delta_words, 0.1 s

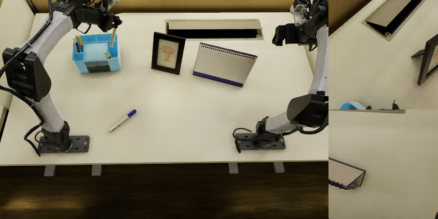R 445 674 588, 0 89 46, 100 -2 4, 92. L -174 730 728, 61 64 46, 63 -5 -77, 17. Camera 972, 1 91 42, 100 -1 0

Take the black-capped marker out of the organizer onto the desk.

R right 0 tipaway 0 L up 49 near 36 tipnear 1 ccw 1 tipleft 8 close 4
